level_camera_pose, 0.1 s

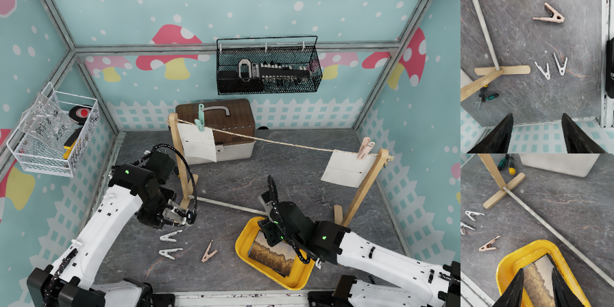R 106 766 321, -42 73 54, 85 10 52, 35. L -200 721 325, 1 99 12, -32 12 -94, 61. Camera 930, 0 79 61, 100 0 0
R526691330458573554585510552035 L450680331501599512468512406061

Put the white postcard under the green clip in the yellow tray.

R510674342428544554565516574043 L453668331517597515447522418065
